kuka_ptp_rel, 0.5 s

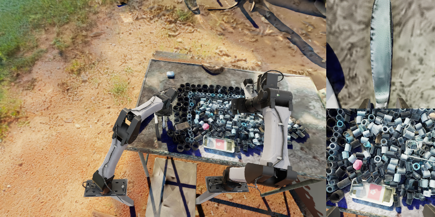R joints -12 77 98 -85 -6 -11, 273 -349 296, 45 2 -89, 0 -100 -2, 92. L joints -39 137 116 -53 -9 -38, 427 0 19, 29 -3 -96, -1 -100 3, 30. Camera -159 25 955, 55 -2 -83, -3 -100 0

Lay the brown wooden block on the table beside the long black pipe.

R: PTP_REL {A1 -0.23, A2 5.20, A3 -3.63, A4 8.89, A5 5.42, A6 11.81}
R: GRIP(85.2)
L: PTP_REL {A1 -0.19, A2 -4.94, A3 4.92, A4 -8.90, A5 1.33, A6 7.95}
L: GRIP(29.9)
